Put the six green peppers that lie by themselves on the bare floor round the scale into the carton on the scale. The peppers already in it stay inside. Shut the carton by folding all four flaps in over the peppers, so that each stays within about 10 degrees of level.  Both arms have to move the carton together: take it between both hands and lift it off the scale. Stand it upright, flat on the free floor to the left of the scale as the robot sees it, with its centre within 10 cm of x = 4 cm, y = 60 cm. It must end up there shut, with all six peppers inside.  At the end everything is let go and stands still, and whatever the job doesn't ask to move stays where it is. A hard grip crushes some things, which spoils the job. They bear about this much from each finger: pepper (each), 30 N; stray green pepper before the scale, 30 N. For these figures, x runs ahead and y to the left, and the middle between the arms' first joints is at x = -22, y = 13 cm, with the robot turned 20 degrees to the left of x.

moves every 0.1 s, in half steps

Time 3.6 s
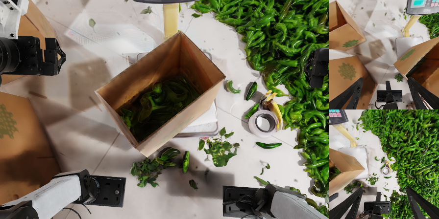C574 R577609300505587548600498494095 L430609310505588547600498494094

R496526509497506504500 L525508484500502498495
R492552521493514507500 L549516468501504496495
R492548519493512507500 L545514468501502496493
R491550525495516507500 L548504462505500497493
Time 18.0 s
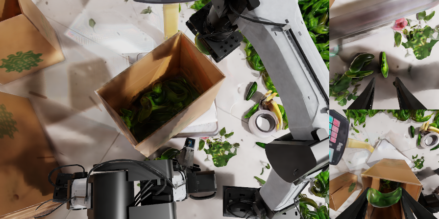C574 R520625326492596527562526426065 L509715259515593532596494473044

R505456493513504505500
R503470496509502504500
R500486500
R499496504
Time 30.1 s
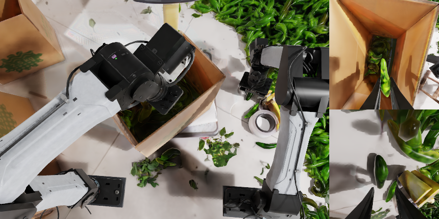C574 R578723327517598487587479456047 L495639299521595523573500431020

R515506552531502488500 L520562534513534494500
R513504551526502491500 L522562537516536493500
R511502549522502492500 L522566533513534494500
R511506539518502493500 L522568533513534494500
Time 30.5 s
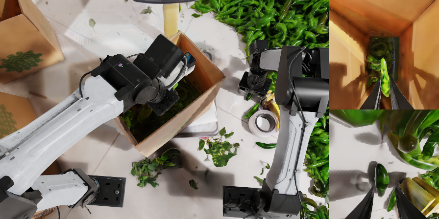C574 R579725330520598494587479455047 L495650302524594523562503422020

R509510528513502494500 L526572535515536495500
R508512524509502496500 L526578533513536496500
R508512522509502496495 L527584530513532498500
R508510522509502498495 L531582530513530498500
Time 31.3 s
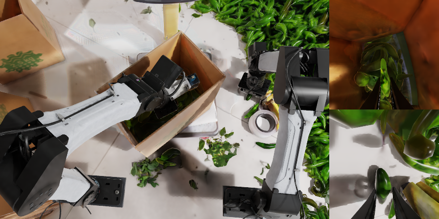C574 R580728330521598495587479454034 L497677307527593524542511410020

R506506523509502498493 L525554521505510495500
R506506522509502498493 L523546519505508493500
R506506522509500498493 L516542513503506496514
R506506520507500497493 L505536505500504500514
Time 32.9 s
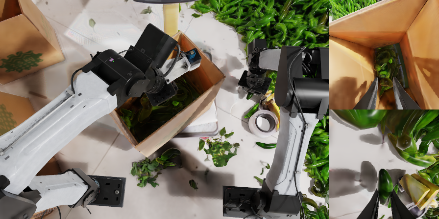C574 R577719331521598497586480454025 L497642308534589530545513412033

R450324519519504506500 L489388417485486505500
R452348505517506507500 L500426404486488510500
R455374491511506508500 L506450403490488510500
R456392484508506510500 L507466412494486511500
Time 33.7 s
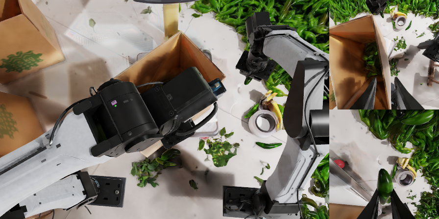C574 R566686331518598507585488449025 L504628280527592529548513413039

R454380497516506511500 L516516438509484506500
R453376501518506512500 L513530441511482506500
R453372501518504512500 L505550452511482506506
R453372501518504514500 L503560462511482504506
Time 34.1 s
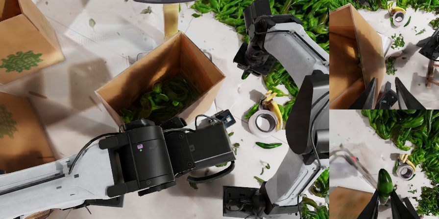C574 R560672331515598511585493448025 L506634269521592533549519415043

R453372499518506514500 L504566470512482502500
R466402496514504511500 L507538487511486498500
R463402491514504511500 L506540491509488496500
R461398491514504511500 L503550494509488496500
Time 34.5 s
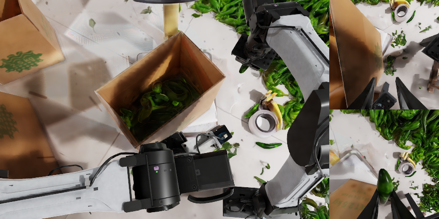C574 R555662331512598514584497446025 L506644265518591536553522418045

R452382493518504512500 L498572489508490500500
R462396497519504510500 L502548490509492498500
R463396491518504512500 L505548495509492496500
R462396485516506511500 L505556497509492496500
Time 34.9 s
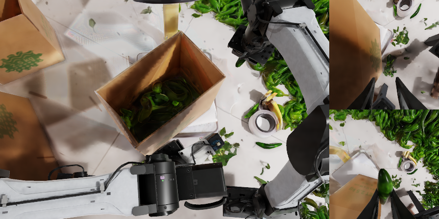C574 R550652331510598518583501445025 L504654262516591539555524420045

R454390485516506513500 L497574495509492498500
R446382484520504514500 L495582495508492500500
R447380480520504514500 L496584497509492498500
R450386474518506514500 L498582498509492498500
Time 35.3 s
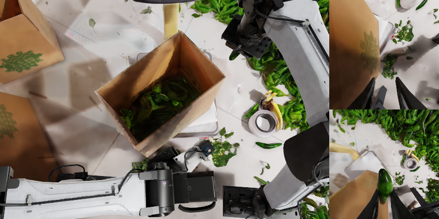C574 R543640330507597523583507444025 L501667261513590540557526422045

R446392472518506514500 L498582500509492498500
R443398469517506516500 L500582498509492498500
R441402467517506516500 L498582500509492498500
R435412465517508516500 L498584500509494498500
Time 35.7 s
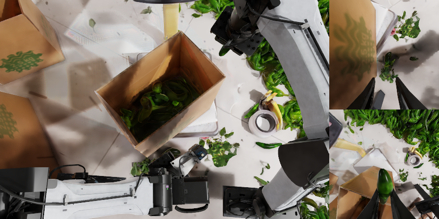C574 R534630328504596527582512444025 L498681260511590542559528425045

R430420462517508516500 L498582502509494496500
R428430460516508513500 L498580502511494496500
R455440471516508511500 L499582504511494496500
R483446483515508509500 L502582509509494496500
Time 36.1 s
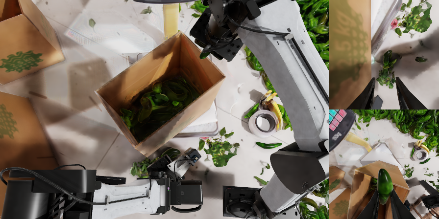C574 R522626323500596529581517444025 L496695260509589544561530427045

R506454491513508507500 L502578511509494496500
R511454494513506505500 L506554509507496495500
R509454496513504505500 L510542512507496493500
R509454496515504505500 L509536516507498495500
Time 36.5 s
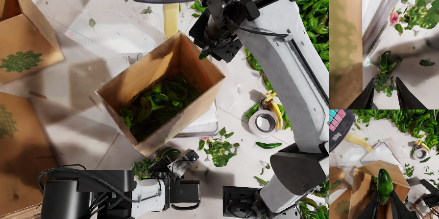C574 R522625322500596529580518442025 L496704260510589545562530428045

R507458497513504505500 L503538517508498500500
R506470499509502504500 L494538519507498503500
R502488502 L494530519507498503500
R500504502 L493526517506500503500
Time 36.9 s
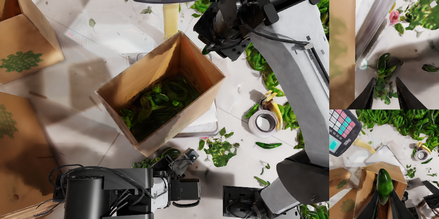C574 R523619322498594535578523442025 L497709261511588546564529429045

R498510502 L491522515506500503500
R498510502 L489524514507500505500
R498510502 L487524514507500507500
R498510502 L487524514507500507500
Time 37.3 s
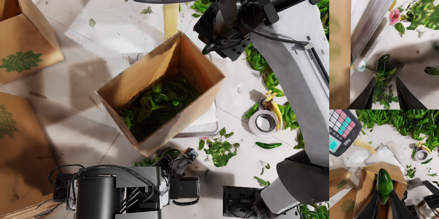C574 R523619322498594535578523442025 L497712262512588546564529429045

R498508502 L489516514505500507500
R498508502 L490510512505500507500
R498508502 L488506510505500507500
R498508502 L488508508505502507500
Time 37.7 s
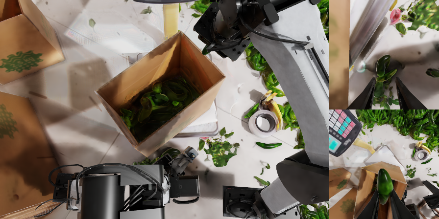C574 R523619322498594535578523442025 L497712263512588547565529429045

R498508502 L486508508505502507500
R498508502 L486508508504500509500
R498508502 L485506505505500507500
R498504500 L489504504505500507500
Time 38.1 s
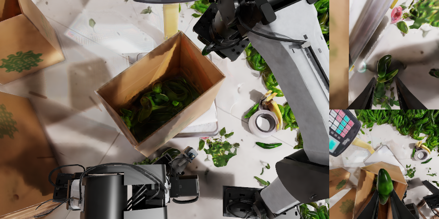C574 R523620322499594534578522442025 L497713263511587548564531429045

L493502503
L496500501
hold
hold
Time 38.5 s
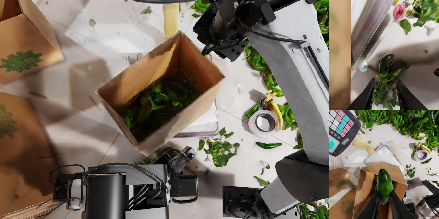C574 R523620322499594534578522442025 L495713264509587549563533430045

L504500499
hold
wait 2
R474504489 L504520511
R445510479502498500500 L506540523
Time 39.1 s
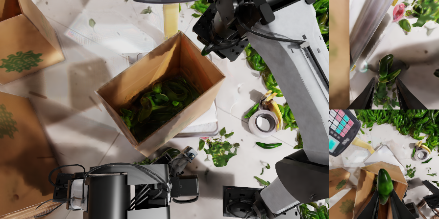C574 R522621322499594534579522442025 L495715264508587549563534430045

R443510477 L506540523
R439520480 L512532523
R443528487502502498500 L521522518500500492500
R443536489 L523524517498500491500
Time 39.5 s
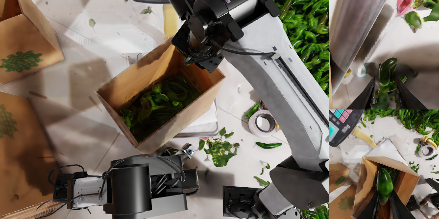C574 R511624317497594533580522445025 L495721268507587549562535430045

R437548490 L515522515497500493500
R438556494503504496500 L510518510
R443556497505504497500 L511516508
R447560498505504497500 L511514504497500495495
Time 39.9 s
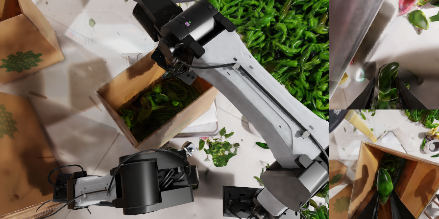C574 R501634314498595532582520446024 L496723270506586550562536430044

R450564497506502499500 L509516504497500495495
R454564497 L508514501497500495493
R460570497506502503500 L506512501497500495493
R464572497505502505500 L506510501497498495493
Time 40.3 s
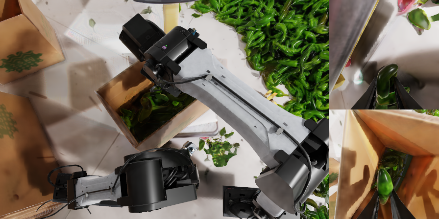C574 R495646311498595531582519446024 L496725270507586550562536430036

R471572494505500505500 L504510499497498495493
R474570497504500509500 L504510499497498495493
R478572498506498511500 L504510499497498495495
R482568499506498513500 L504510499494498497495
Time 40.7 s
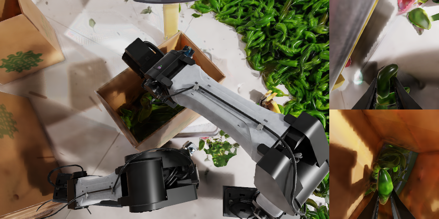C574 R494660309498595530583518447024 L496725270507586550562536430035

R481568503505498515500 L504510499494498497507
R478564508507498516500 L504510499496498497500
R477546512507498516500 L504510499495498495500
R479542514506500511500 L504510499495498495500
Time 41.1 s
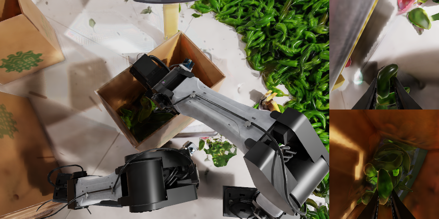C574 R493671308494595531582522447024 L496725270507586550562536430035

R481542517504500509500 L504510499495498495500
R486534512503500507515 L504510499495498495500
R493522505501500504515 L504510499495498495500
R494472501500500502509 L503478486495498495500
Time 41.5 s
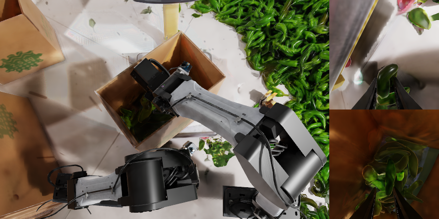C574 R492676309492594532581525448038 L496725270507586550562536430035

R494432497 L501446476495498495500
R494388497500502498500 L504402466493498495500
R496352501503504496500 L509368463493498493500
R505332507502508488500 L508356471491498494500
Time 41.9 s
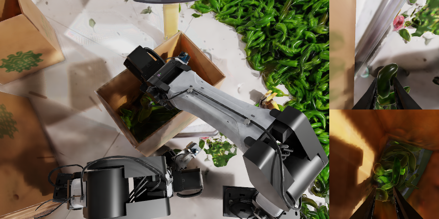C574 R489663312492594533581525447038 L500709267513586550563532429035

R517332507502512480500 L492362478487496502500
R549354509499516473500 L482368486486498508500
R578392507492518466500 L488368490484498509500
R602442497486516465500 L488382490484500507500
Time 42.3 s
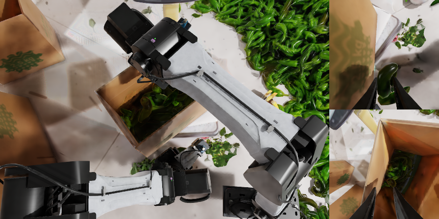C574 R490636317496592538578526444038 L504686266517586548565527429034

R609464494485512471500 L485400493486500510500
R607470492488510477500 L481416494486500510500
R577468490493504484500 L481442492488500510500
R571458493498500489500 L491434494489500504500
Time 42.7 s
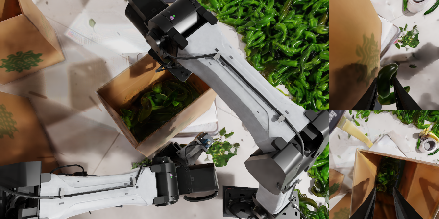C574 R503636318508595531576514437038 L503673266513588545564527428034

R572450493501500494500 L497424495488502500500
R583444493 L504408499489502496500
R573450491 L504422499489502494500
R574466487498498498496 L502424498491502496500
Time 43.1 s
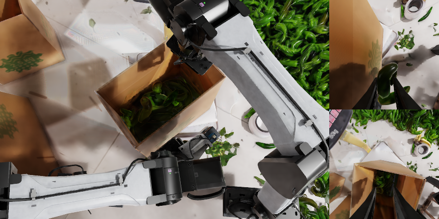C574 R514630320510594532574515435038 L505661267515589543564524427034

R572480487494498497500 L498426500488502498500
R578486486492498499500 L502410502489502496500
R562484485 L502424502489502494500
R560490483496498501500 L498422502491502496500
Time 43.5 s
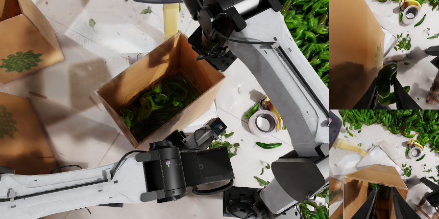C574 R525630320512595528573511432035 L507649269516590540564522426034

R560498485496498501500 L495422505488504498500
R568506486493498503500 L498408510489504496500
R554500494 L499430506491504494500
R548510495497498504500 L494438509490506498500
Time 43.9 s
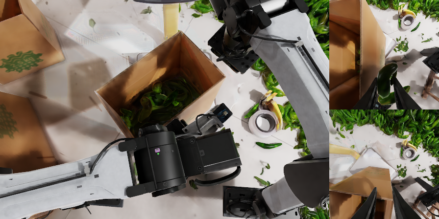C574 R536633319513596523571507430035 L507636272518590539564519426034

R542520494498498502500 L491440515488506500500
R546534492494500501500 L493422525488506498500
R537520497 L497438516491506496500
R534528502498502502500 L489452524490510498500
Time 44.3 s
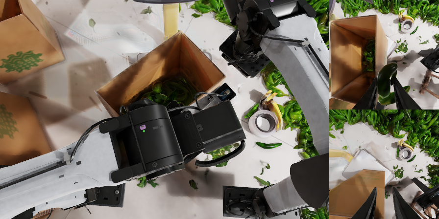C574 R544640318514597518569503428035 L506625277519591537564517425034

R530540502498502500500 L483464537488512500500
R533552498494502499500 L482460552489510496500
R533558500494504499500 L492470531491510494500
R533562506494506499500 L504484503493512495500
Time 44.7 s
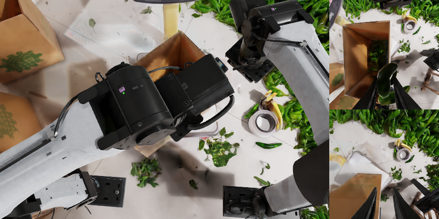C574 R549650318516598514567499425035 L503620285518592534563516424034

R529568506494504497500 L508494487493512495500
R528576505493504497500 L510496490495508495500
R528582505491504494500 L512494492495506493500
R529576508491506494500 L512492492498504491500
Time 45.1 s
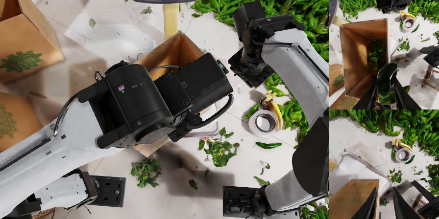C574 R553662318517598508564495423035 L503621284518593532561515422034

R531578506491506494500 L511492494498502491500
R536578505491506492500 L509492496499502494500
R536574503491506492500 L508492500
R538576503492506490500 L506492501
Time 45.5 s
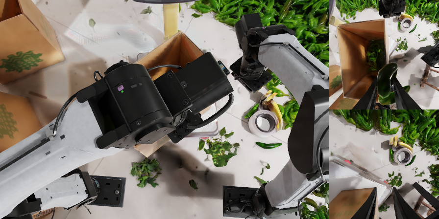C574 R558675318519598502560490420035 L504620284520593530560513421034

R540578502494506491500 L504494503
R541574500494504491500 L502496502
R541576498492504490500
R543576500492504490500
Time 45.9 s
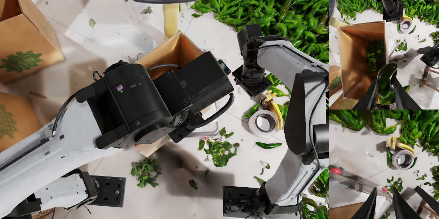C574 R563687318522598497556485418035 L504620284521593531560512421034

R541574500492504490500
R542578494492504490500
R542576494494504491500
R538572493493502493500
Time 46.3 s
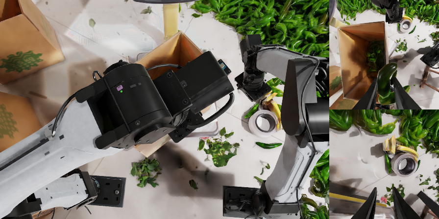C574 R569700318524597493552481417035 L504620284521593531560512421034

R529550495495500493500
R525540497495498493500
R522534494497498495500
R520536490495498495500
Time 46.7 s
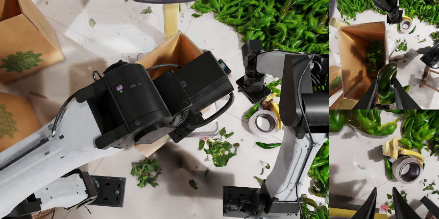C574 R572707318525597493551481416035 L504620284521593531560512421034

R521536488493500495500
R517530487493498495500
R514524488495498495500
R514520490495498495500
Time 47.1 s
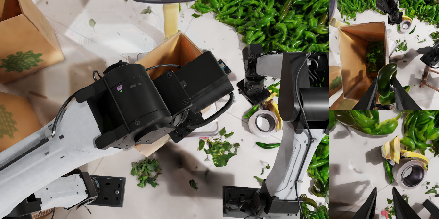C574 R573711318525597492551480416035 L504620284521593531560512421034

R514520488495498495500
R515522485493498497500
R515520485493498497500
R513514484493498497500
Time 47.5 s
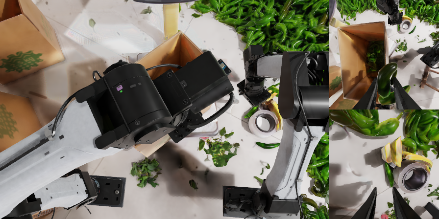C574 R574714318525597493551480416035 L504620284521593531560512421034

R509508485493498497500
R507506485493498497500
R507506483493498497500
R505504485493498497500
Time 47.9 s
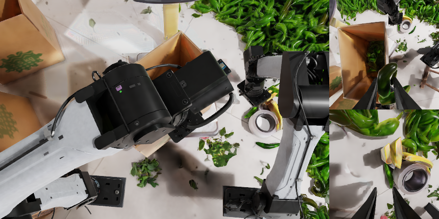C574 R575714318526596492551479417035 L504620284522593531560512421034

R505502487493500497500
R504500491
R501500494
hold
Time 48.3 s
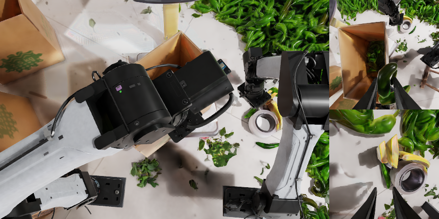C574 R575715315527596489551476417035 L504620284522593531560512421034

R499496504
R499496506
R499496508 L498500500500500500507
R499498508
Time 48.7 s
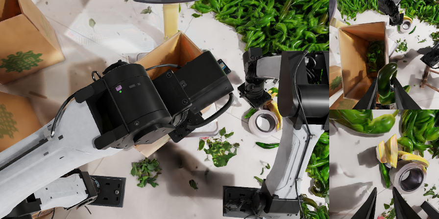C574 R575715315527596488551476418035 L504620284522593531560512421034

R499498506
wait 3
R505504507499496504500
R510508510498492510500
R512516510497488514500 L489510526494496497500
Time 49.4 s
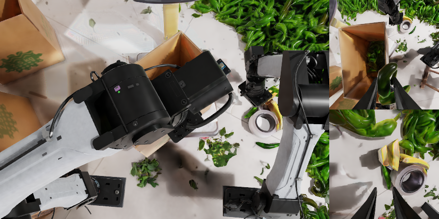C574 R577715317527596489552476418035 L504619284522592531560512421034

R513524507495486515500 L476520550491492492500
R502522502495488513500 L479520549492494490500
R497524506498488512500 L485536546488496488500
R495524507500490510500 L496548544487498485500
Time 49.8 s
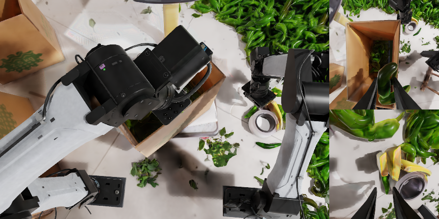C574 R579718317524596487556476421035 L498623293522593530566508425034

R497524507500492510500 L500556545485498483500
R495526507502496509500 L501566547485494481500
R497524506503496507500 L511572541486496479500
R497522506503498507500 L516572536488496479500
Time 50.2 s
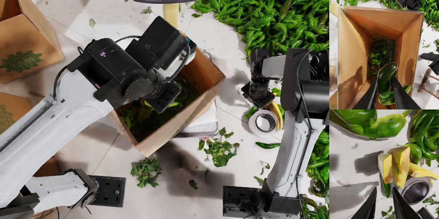C574 R579721317523597487558476422035 L494634300525594524570500429034

R497522506503498507500 L520574532488494477500
R497522504503498507500 L527578531488492477500
R497520506503498507500 L527580530488492477500
R495518505503498505500 L530586526486490479500
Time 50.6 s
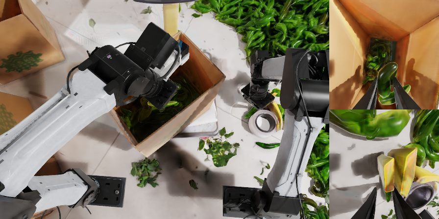C574 R580723316522597487558476422035 L495645303530593521573492432033

R495518505503498505500 L534592523484488479500
R495516505503498505500 L535588519484488479500
R495516505503498507500 L535590517485488481500
R497516504503498507500 L534590515487488481500
